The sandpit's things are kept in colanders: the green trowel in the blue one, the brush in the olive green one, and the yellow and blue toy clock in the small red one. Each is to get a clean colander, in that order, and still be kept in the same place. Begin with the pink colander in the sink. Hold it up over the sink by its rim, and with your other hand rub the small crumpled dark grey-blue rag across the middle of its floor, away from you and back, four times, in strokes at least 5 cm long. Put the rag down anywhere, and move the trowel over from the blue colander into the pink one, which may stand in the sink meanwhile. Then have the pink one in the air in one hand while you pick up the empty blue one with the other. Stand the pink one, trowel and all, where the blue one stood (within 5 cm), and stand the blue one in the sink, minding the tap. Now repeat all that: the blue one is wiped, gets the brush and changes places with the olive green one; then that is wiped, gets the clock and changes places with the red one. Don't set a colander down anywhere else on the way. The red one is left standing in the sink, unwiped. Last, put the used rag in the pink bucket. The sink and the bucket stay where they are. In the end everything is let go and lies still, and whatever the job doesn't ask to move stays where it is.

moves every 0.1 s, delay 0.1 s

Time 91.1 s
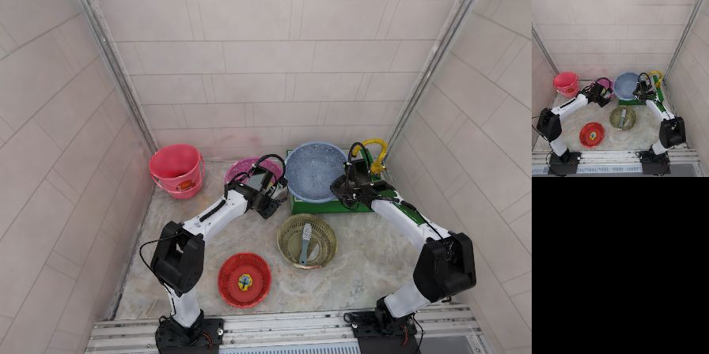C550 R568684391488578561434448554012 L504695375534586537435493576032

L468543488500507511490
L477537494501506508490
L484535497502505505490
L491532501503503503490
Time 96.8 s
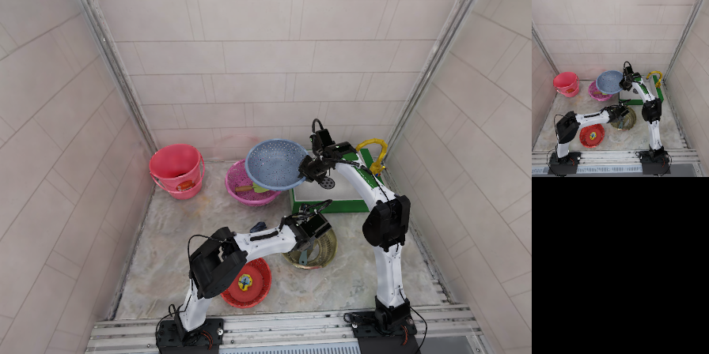C550 R535683406460586530422450539012 L532709357510583555403497523054

R492507487493495503490 L498502500
R495505489495497502490 L498502500
R495504490495497502490 L499502500
R495504492496497502490
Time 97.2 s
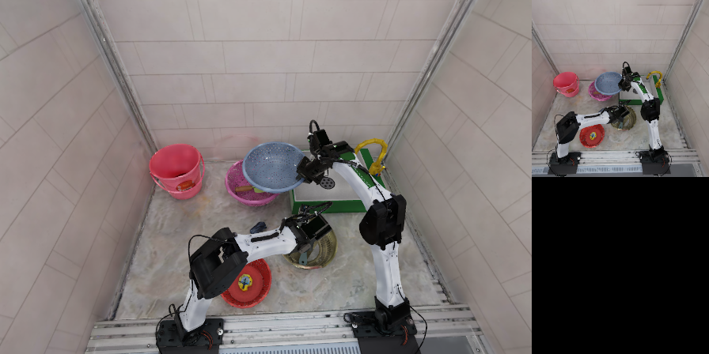C550 R534684405458587526421451538012 L531710357509582557403495522054

R495504492496497502490
R496504494497498502490
R497504495497499501490
R498504497
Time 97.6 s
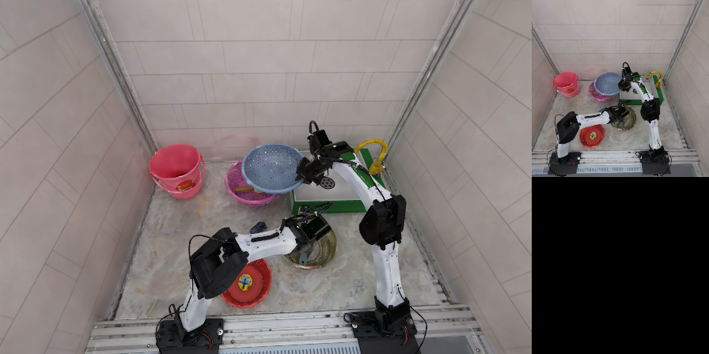C550 R533684403457587524421451537012 L531710357508582557403495522054

R499504498
R500503499
hold
hold
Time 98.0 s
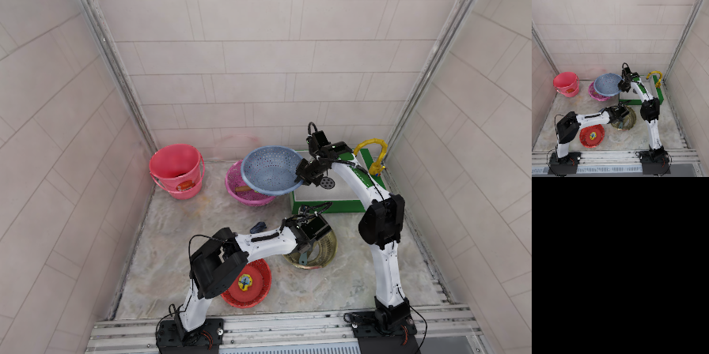C550 R532686402457587522421451538012 L531710357508582557403495522054

R501498501
hold
hold
R501498501
hold
hold
R501498501
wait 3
L502501496
L505502492
L510505485
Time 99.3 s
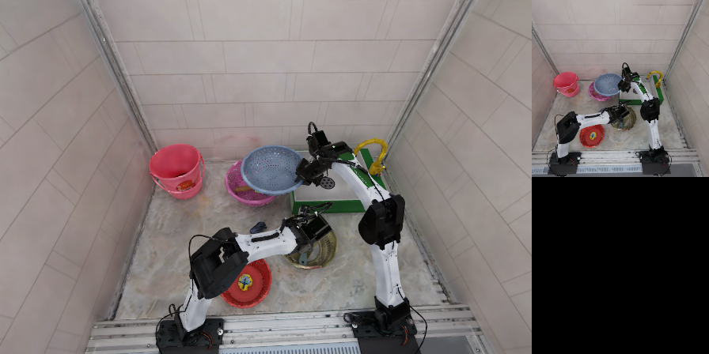C550 R532685402457587522421451538012 L532710356509582557403495522054

L513508480499499500500
L514513481
L513516486499497500500
L510517497500497499500
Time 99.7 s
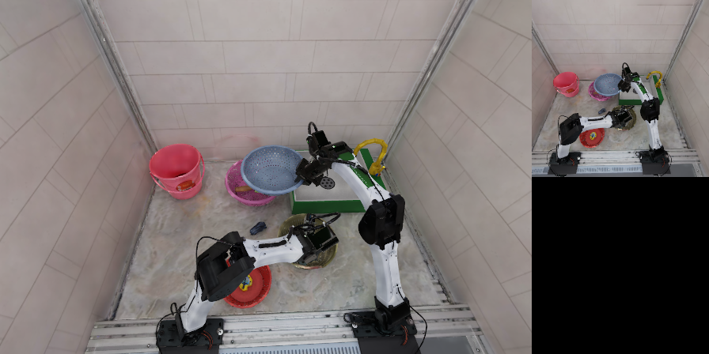C550 R532685402456587522421451538012 L536715349509584554403495525054

L507518506502497499500
L506514510503497498500
L505513511503498498500
L503507509502498498500
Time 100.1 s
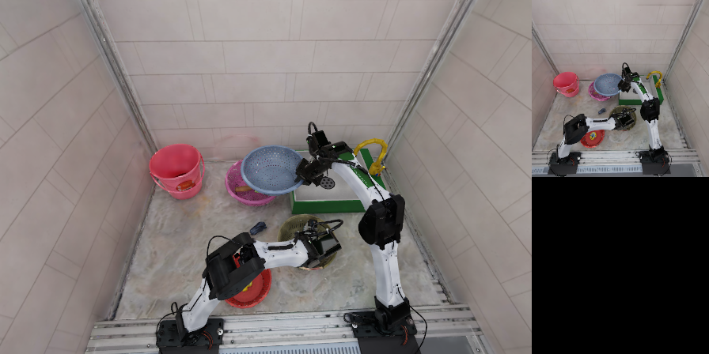C550 R532685402456587522421451538012 L538722348508584553403494524054

L502502507502498498500
L500500506502498499494
L499500505502498499494
L499500505
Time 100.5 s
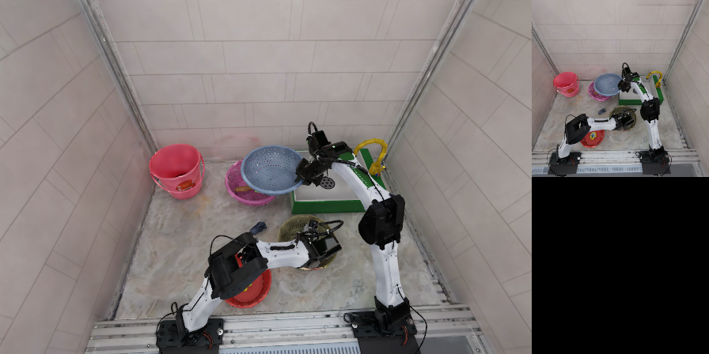C550 R532685402457587522421451538012 L539723348509584554403495524051

L499500505
L498500504
L497500504
L497500503
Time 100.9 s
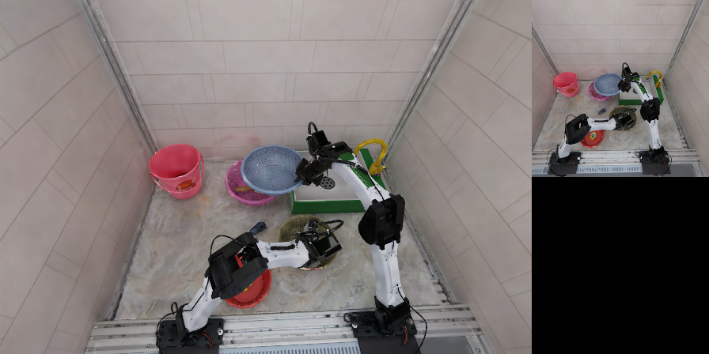C550 R532685402457587522421451538012 L540723349509583555403496523049

L497501502
L498500501
hold
hold
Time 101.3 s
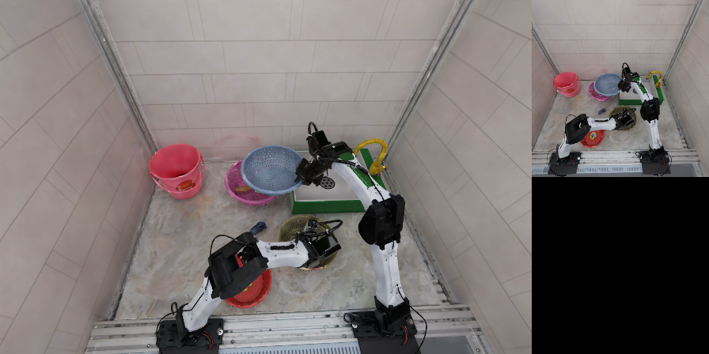C550 R532685402457587522421452538012 L539723349509583555403495522049

L500500500500500500460
L500500500500500500460
L500500500500500500471
L500500500499501500478
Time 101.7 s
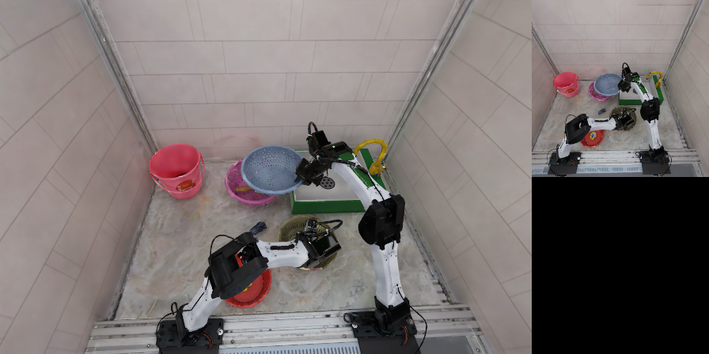C550 R532685402457587522421452538012 L539723349508583556403495522023

L500500500499501500478
L501500500500501500478
L501500499
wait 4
L501494499
L501490498
L500479497
L500468495
L497452496502500498490
L495437499504500496490
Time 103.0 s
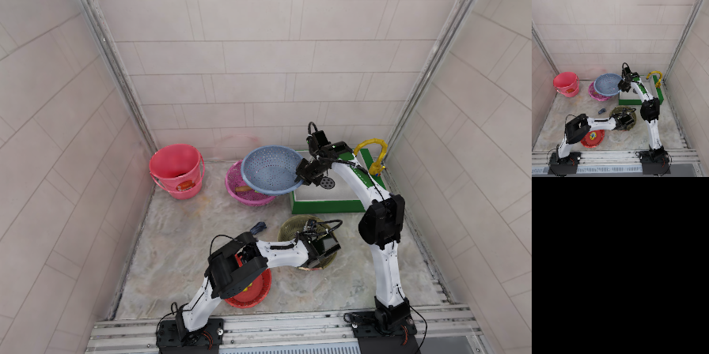C550 R532685402457587522421452538012 L538723349506583555403493522023

L490421503508499492490
L486412506512499490490
L477409509515498490490
L467413512517497491490
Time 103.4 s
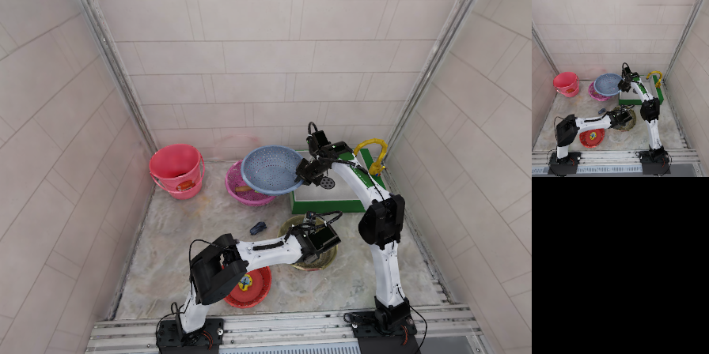C550 R532685402457587522421452538012 L536704349513579559402499522023

L458423520516495493490
L454430527515493495490
L454437539512492496490
L455443546509492497490
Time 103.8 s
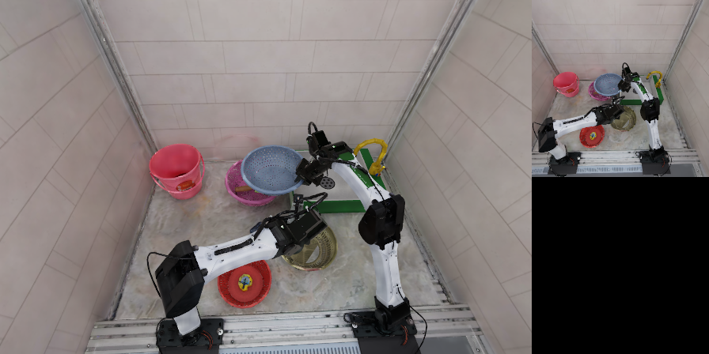C550 R532685402457587522421452538012 L524682355516569571402505517023

L461450555505495499490
L470451561502500500490
L484458565498508501490
L494474567493514504490
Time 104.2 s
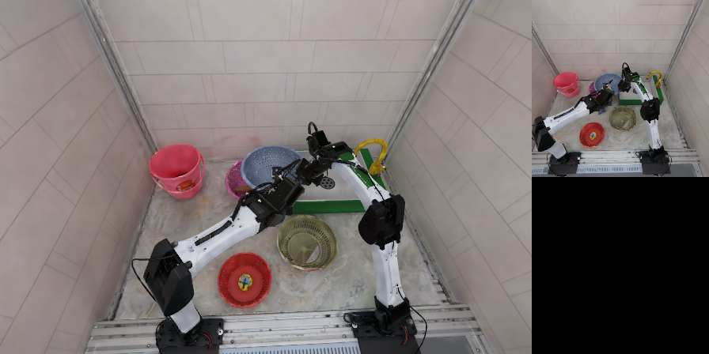C550 R532685402457587522421452538012 L509668375509565576400505507023

L502495562489520506490
L506505556488524506490
L508513542488525505490
L510516533490525504490
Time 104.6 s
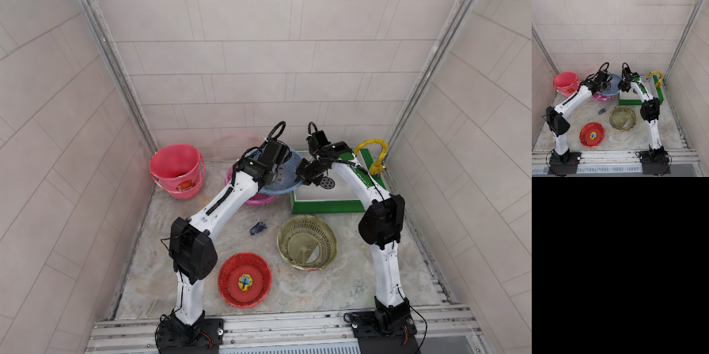C550 R532685402457587522421452538012 L506666400514572568402502518023

L510526519491523503490
L510534512492521503490
L509539504492518502490
L510540503494514501490
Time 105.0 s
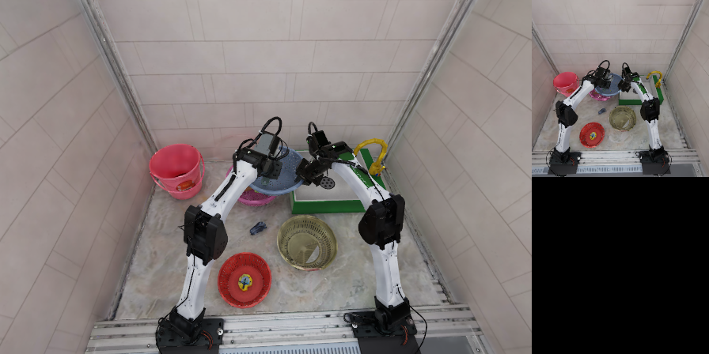C550 R532685402457587522421452538012 L506678408521580557406500535023

L510535503497510500490
L511531506500507498490
L511522508502504497490
L510518507502503497490
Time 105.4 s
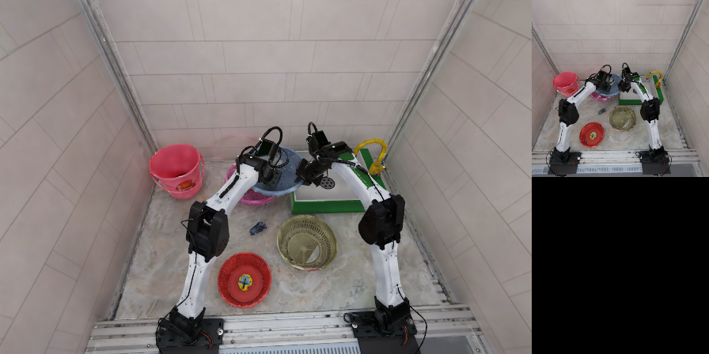C550 R532686402457588521421452537012 L506690408523583551409499542023

R499499502 L508510506501502497518
R499499502 L507505504501502498518
R499499502 L506502502500502498516
L505499502501502497500
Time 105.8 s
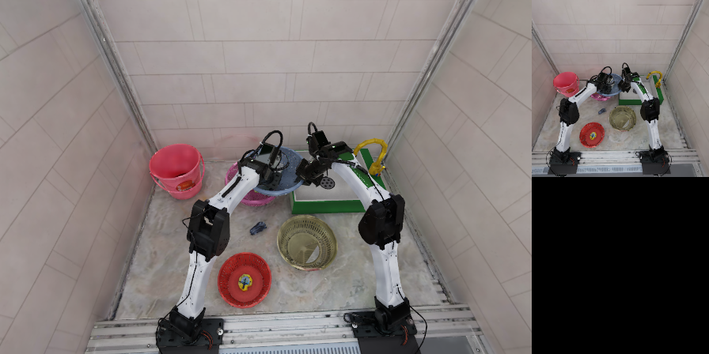C550 R532686402457588521421452538012 L507694410524583551410499543039

L506499502501502497500
L505499502501502497500
L504497502
L503498501
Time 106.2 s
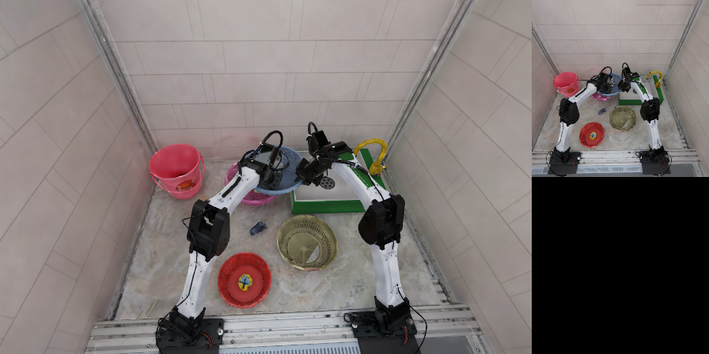C550 R532685402457587522421451538012 L508694410525582551410500544039

hold
hold
hold
hold
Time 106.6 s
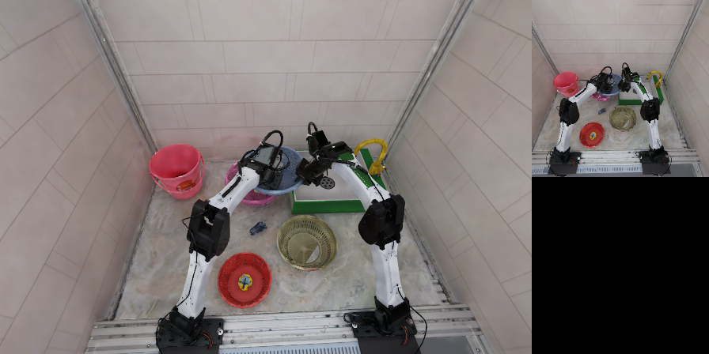C550 R532685402457587522421451538012 L509694410527582551411501545039

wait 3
L499494499
L499488498
L497478496
L496466494
L496451489501502501500
L495443483501503501500
L495440467502510504500
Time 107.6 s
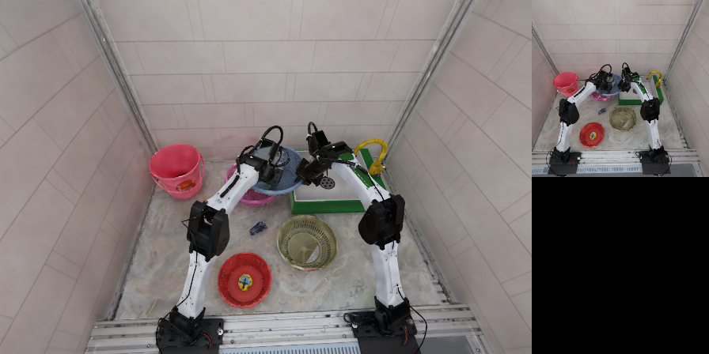C550 R532685402457587522421451538012 L508686409527581551411501545039

L495441452503515507500
L497443438505522510500
L500445430508526511500
L503464424511530514500
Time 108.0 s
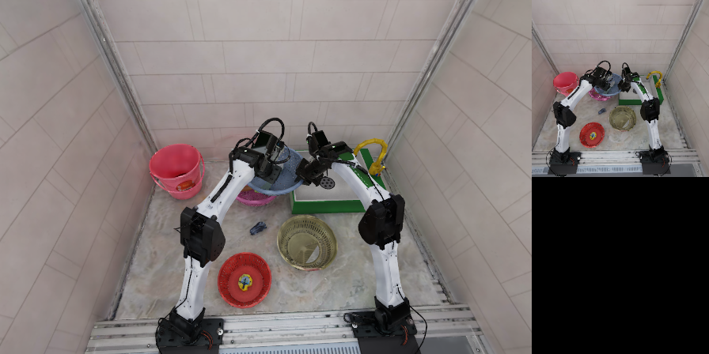C550 R532685402457587522421451538012 L506672399528582550417494556039

L503482425512531516500
L503499429515532517500
L505504436519533517500
L505508441522533516500
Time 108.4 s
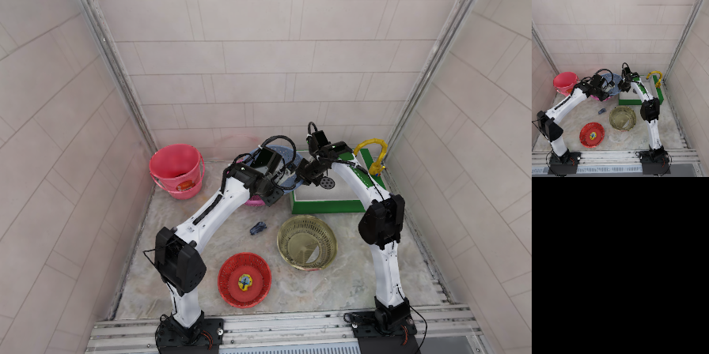C550 R532685402457587522421451538012 L508671374531584545442479579039

L506507444524533515500
L506508448526533514500
L506509450526533513500
L507512451526533513500
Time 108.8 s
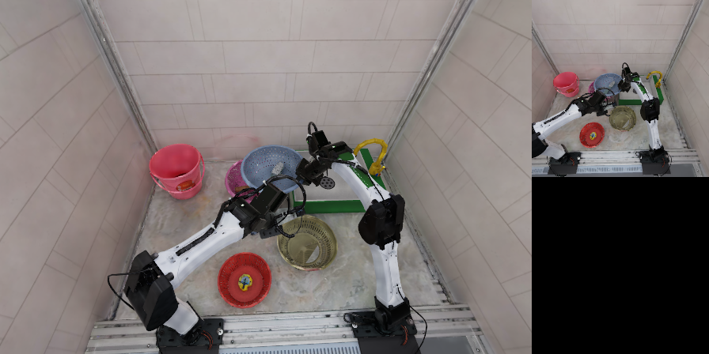C550 R532685402457587522421451538012 L509680352532583546480459589039

L508514452526533512500
L509516456525532511500
L510517460524530510500
L512516470522526508500
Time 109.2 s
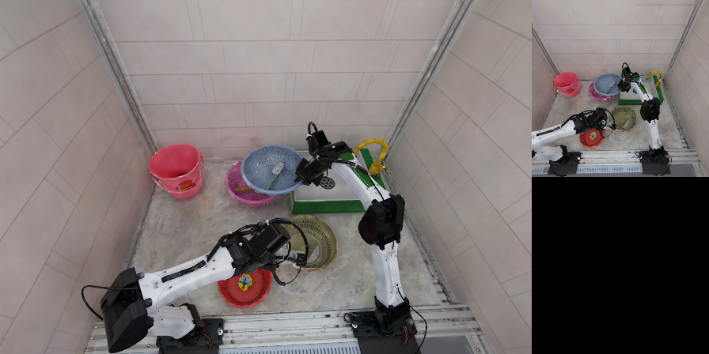C550 R532685402457587522421451538012 L511691333537580548521443579039

L514516477520523506500
L517514492516516503500
L520513502513511500500
L520509510510506498500
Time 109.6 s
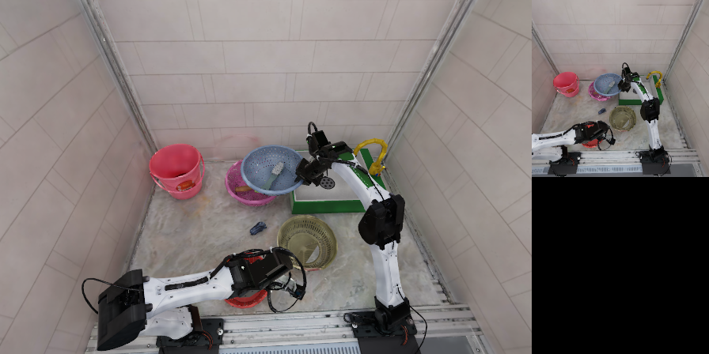C550 R532685402457587522421451538012 L514701325541577549545436562039

L518508511507503497500
L513500508505502497500
L510494505504501496500
L505493503503500497500
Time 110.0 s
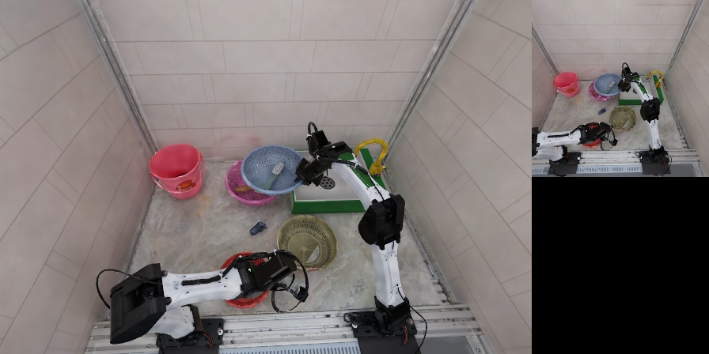C550 R532685402457587522421451538012 L518705326544574551549433556039

L503495502
L501496502
L500496502
L500497501
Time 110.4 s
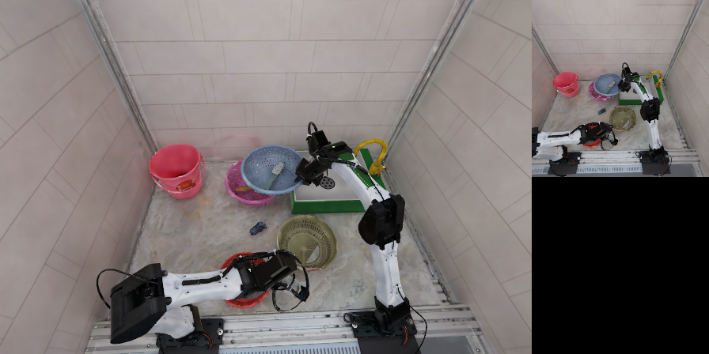C550 R532685402457587522421451538012 L519704327545573551548432555039

L500497501
L500498501
L501498500
L501498500
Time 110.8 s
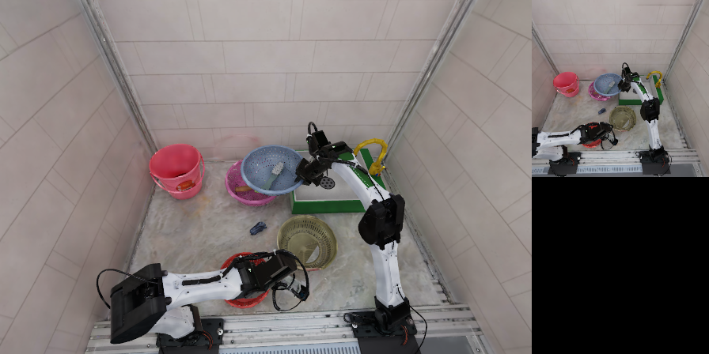C550 R532685402457587522421451538012 L519704327545573552548431555039

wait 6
L503502500
L505505501499499499500
L509512505
L512520508499497500500
L514524510
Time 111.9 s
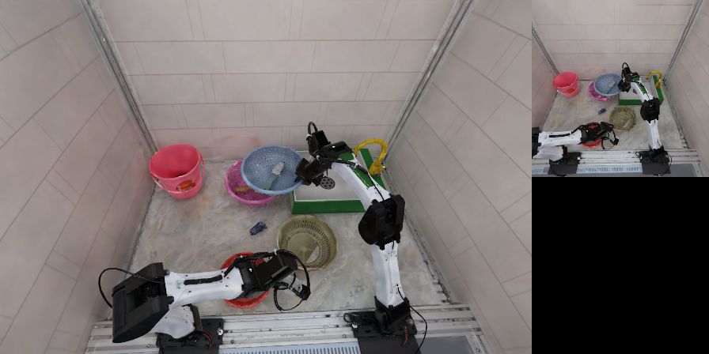C550 R532685402457587522421451538012 L520705328545572553547431555039

L515522513
L514515514
L513511514
L511504510
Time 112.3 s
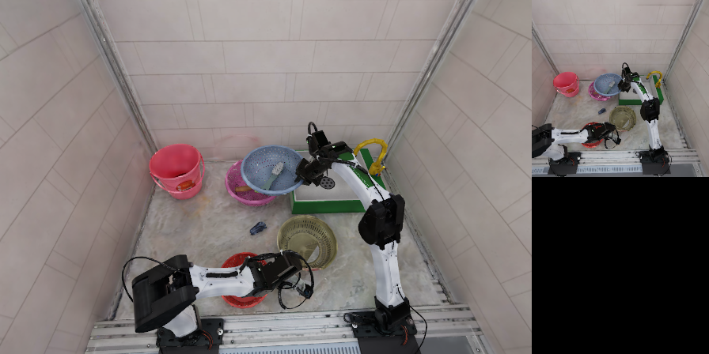C550 R532685402457587522421452538012 L523713331543574553547432557039

L510500506
L508498504
L507499503
L506500503
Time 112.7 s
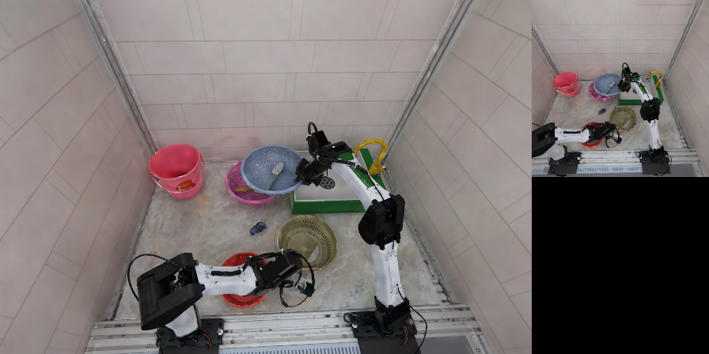C550 R532685402457587522421452538012 L524713332543572554545431556039

L505500502
L504501502
L502501501
hold
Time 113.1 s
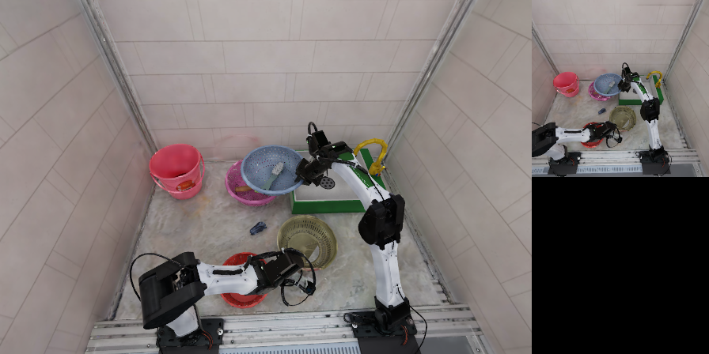C550 R532685402457587522421452538012 L525713333544572554545431556039

L500501500500501500487
L500500500500501500487
L500500500500500500481
L500500499500500500488
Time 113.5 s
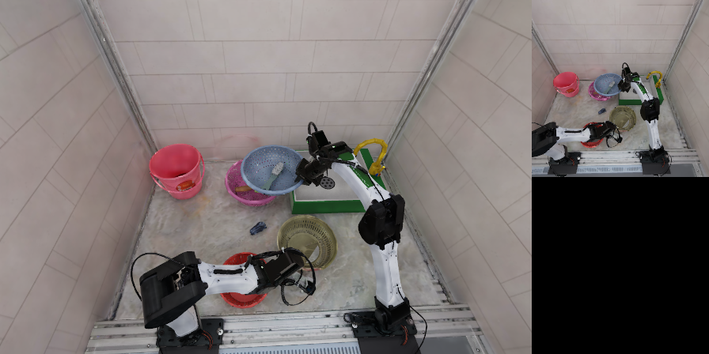C550 R532685402457587522421452538012 L525713333544572553546431556025

L500500499500500500494
hold
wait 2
L500500499500500500493
L500500499500500500493
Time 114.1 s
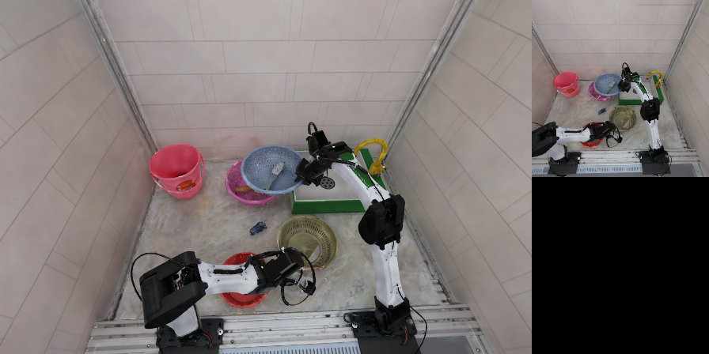C550 R532685402457587522421452538012 L525713333544572553546431556016

L499500500500500500494
L499500500500500500494
L499500500500500500494
L500500499500500500486
hold
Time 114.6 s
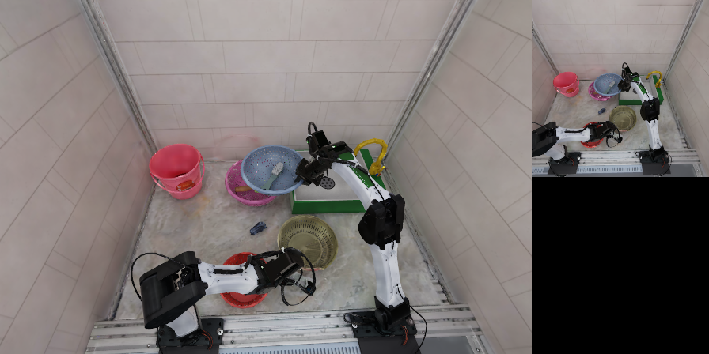C550 R532685402457587522421452538012 L525713333544572553546431556015

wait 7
L499495500
L499490500
L499479500
L499468499
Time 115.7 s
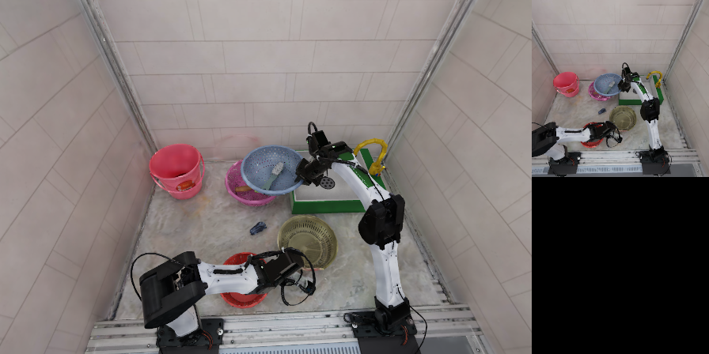C550 R532685402457587522421452538012 L525713333544573553546431556015

L497452499500502499490
L494442498501503497490
L486435494501506498490
L477435492500509500490
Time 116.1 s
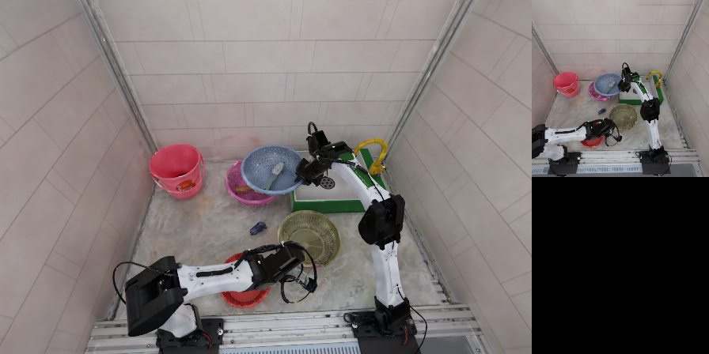C550 R532685402457587522421452538012 L525700332546572552546430555015

L471435490500511502490
L469436488500513503490
R504499498500500501490 L470442485499515504490
R508498496 L471448484499516505490
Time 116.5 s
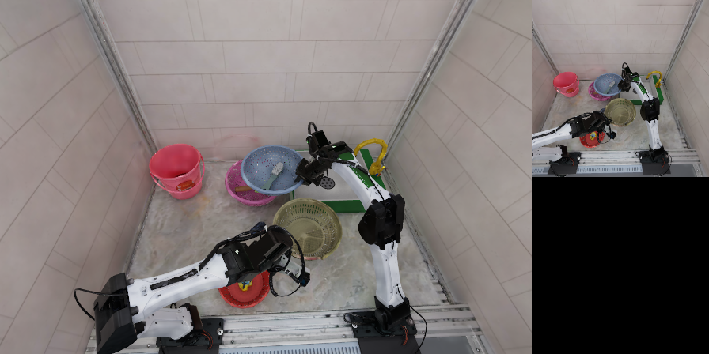C550 R532685402457587522421452538012 L518678331552569549548428551015

R516495491501499501490 L475458484499515505490
R523488489503498502490 L479464483499514504490
R533481486506498503490 L485473485499512503490
R538479484507498503490 L488478488499510502490
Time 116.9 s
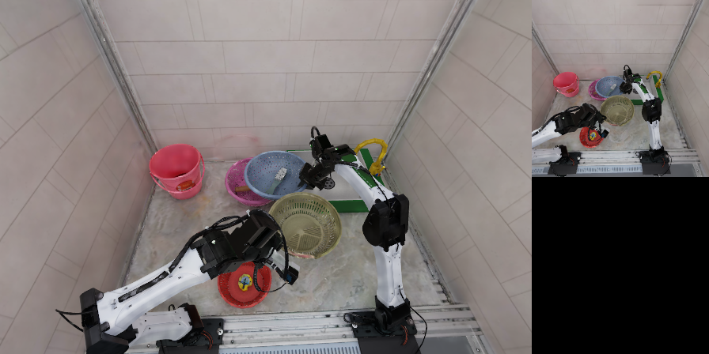C550 R537688398457589518421454540012 L512664328556571543555430545015

R542486476510495502490 L492485491499507501490
R543493471512492501490 L495490494500505500490
R537502463515486498490 L498492495501504499490
R529505462517481496490 L499491497501503499490
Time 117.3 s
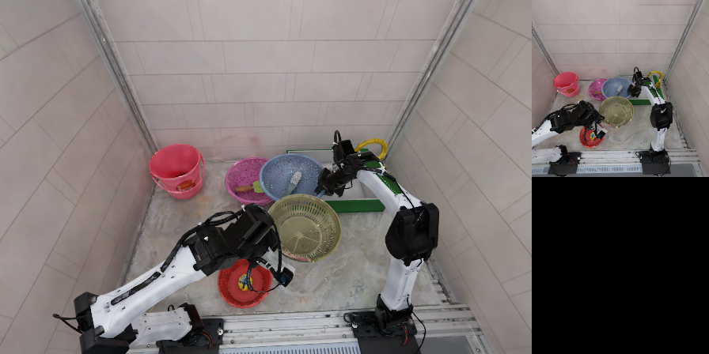C550 R553686388456588520420452537012 L510661326556573538559432543015

R518505458515475497490 L499490498501502498490
R512504454510471498490 L499490499501502498490
R510508452503471500490 L500491499502501498490
R511515447495472502490 L500493499
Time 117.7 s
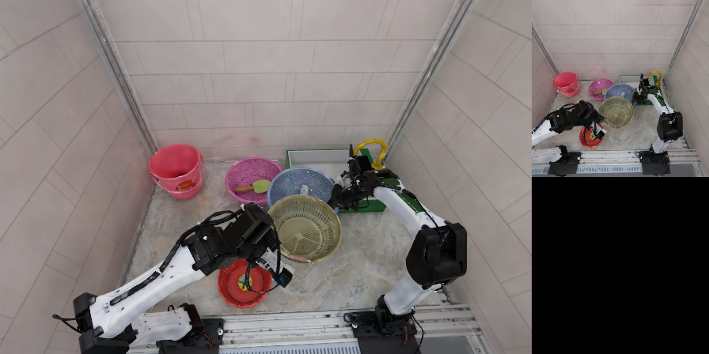C550 R560688374455587520413452514012 L509661326557573538560432543015

R512527447490477502490 L500496499
R512535449489481503490 L500498500
R509539458491485503490
R507538467495489503490
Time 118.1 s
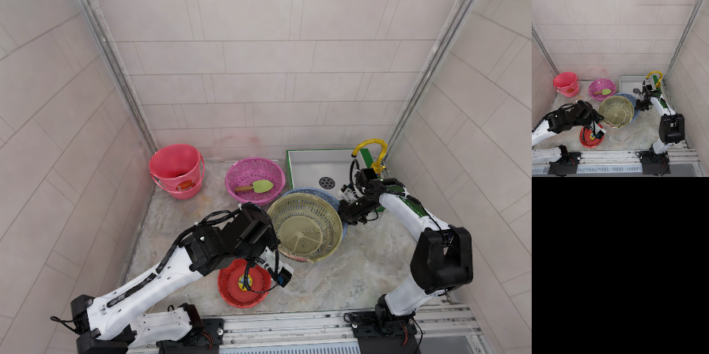C550 R566697360453588503412453501012 L509659325558572538559431542015

R503534480499492503490
R501533489501494503490
R499527497502496503490
R498526499502498503490
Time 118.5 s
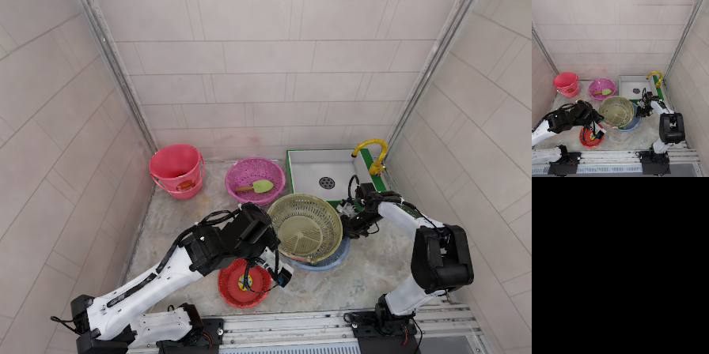C550 R568709353453588497412453496012 L509659325558572538559431542015

R498524499500499503490
R498522497498499503490
R498515497497499503490
R498510496497499503490
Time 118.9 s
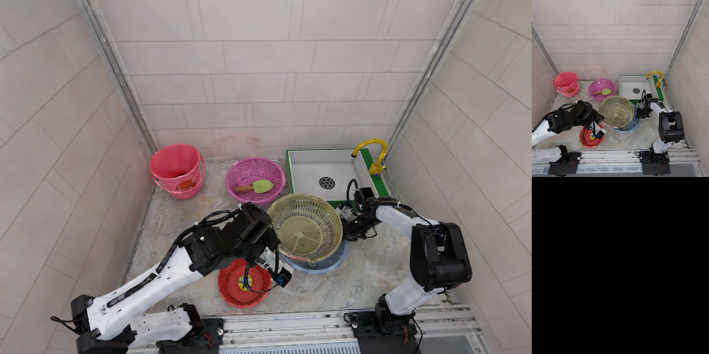C550 R568714354453588499412453493012 L509659325558572538559431542015

R498507494497500503490
R497507492496500503490
R497507491495500503534
R498506491495500503534
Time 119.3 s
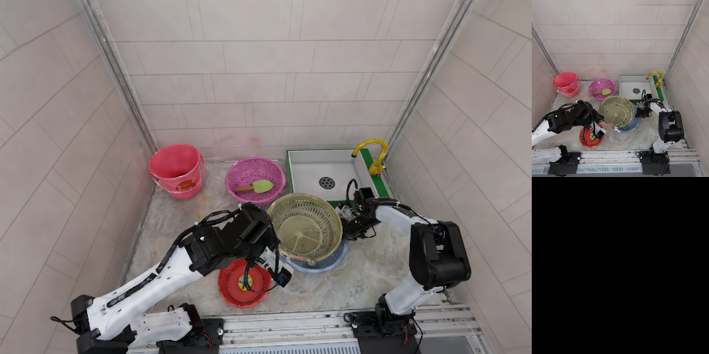C550 R568715355452588501412452492015 L509659326557572539559431542015

R499505492495500502525
R501506493496500500500
R501504494497500499500
R501503496
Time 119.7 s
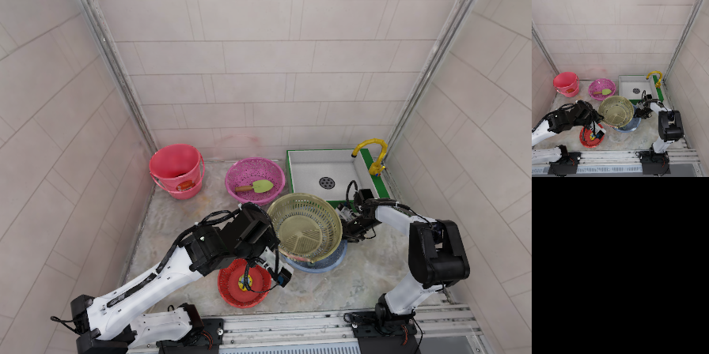C550 R567716354450586499414450493044 L509659326557572539559431542015

R501501497
R501501498
hold
hold
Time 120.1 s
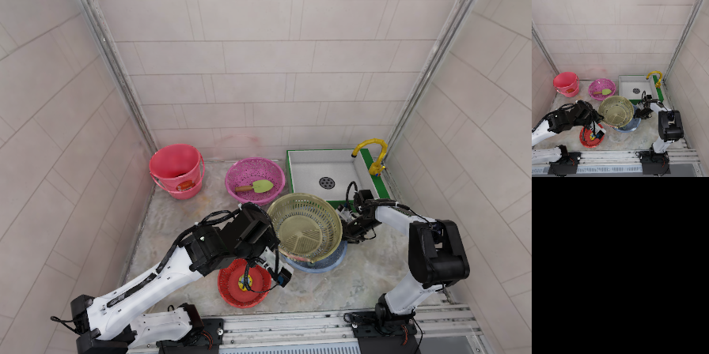C550 R567716353450586497414450494044 L509659326557572539559431542015

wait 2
R503496500 L502500504
R505492501 L504501509500498500490
R509483501 L508503518500496500490
R513474504 L512504528500494500490
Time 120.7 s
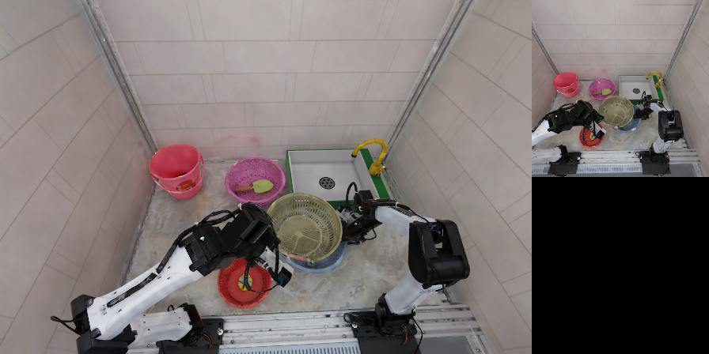C550 R568716352450586495414450495044 L509659326557572539559431542015

R518461507503499499500 L517505540500491500490
R520452506504499499500 L520505547501490500490
R521450507503501499500 L523505556501489499490
R521452507502504499500 L525506562501488499490
